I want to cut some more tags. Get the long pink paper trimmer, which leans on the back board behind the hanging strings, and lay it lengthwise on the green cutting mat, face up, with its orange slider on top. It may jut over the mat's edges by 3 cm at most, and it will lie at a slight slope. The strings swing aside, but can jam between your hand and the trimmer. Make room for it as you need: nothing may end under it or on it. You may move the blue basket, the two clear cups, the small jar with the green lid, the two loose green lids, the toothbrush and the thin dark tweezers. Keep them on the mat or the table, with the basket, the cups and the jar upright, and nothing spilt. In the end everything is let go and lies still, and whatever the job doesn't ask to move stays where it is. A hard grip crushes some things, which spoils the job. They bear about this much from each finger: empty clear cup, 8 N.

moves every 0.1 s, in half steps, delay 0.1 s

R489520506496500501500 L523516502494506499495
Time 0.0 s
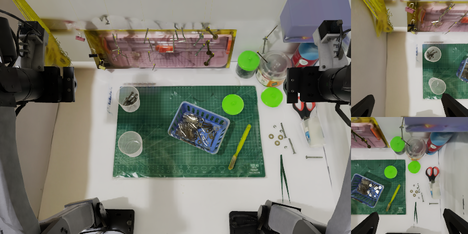C570 R563641323497589546600502501092 L429639323501589546600502494092

R480538512494498499500 L545532504489510496495
R471554518492498500500 L564550504483514495488
R468556524493500497500 L570556505480514494490
R469554528495504497500 L569556509482514493495
R482534526500506498500 L545536510489506494500
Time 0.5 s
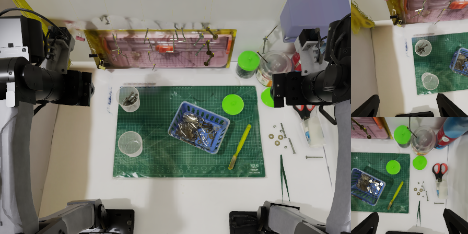C570 R558650323495592539600503505092 L439646323508593537599498483079

R483536528498506498500 L545536510489506494491
R481542528496506499500 L555540510489508494491
R469558528493504497500 L571552509482514493495
R478542523495504497500 L552540506487508494500
R480542524496506499500 L551540509487508494490
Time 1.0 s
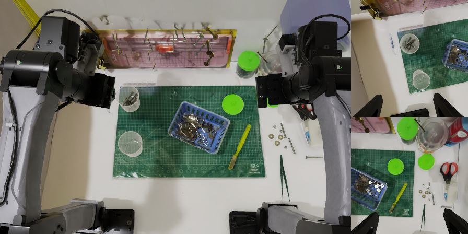C570 R552660326495594533600503506092 L450655324513596526597494475070

R479542528498506498500 L558542505486508492490
R471558528493504497500 L576552506482514491495
R477544521493504497500 L558540503486510490500
R478544523495504497500 L560540503486510488491
R478546524495504497500 L565540502486510488491
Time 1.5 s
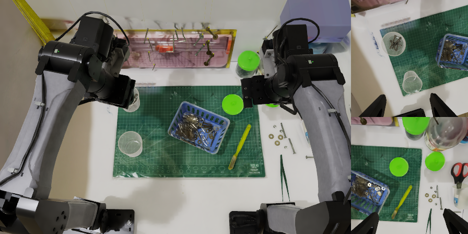C570 R548670329496596528600502506092 L460663326516597517594490468059

R470560524491502498500 L582552501479514488495
R477546519494504499500 L563544498482512489500
R477546519496504499500 L561542499482510489491
R475548521495504497500 L565542498482510489491
R470562524493502497500 L581550497479516488495
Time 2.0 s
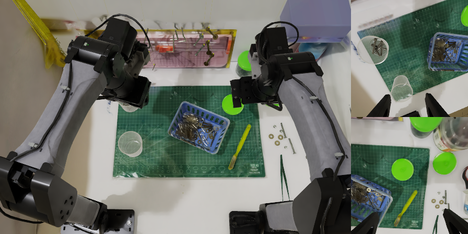C570 R543679333496597524600502507092 L470671327520598506591484462046

R479550518493504497500 L564538496484512489500
R485550517495504497500 L559538499486508488493
R485552519498504498500 L559540499488508488493
R483564517 L567552498486510488500
R486556513495502497500 L556546493486508490500
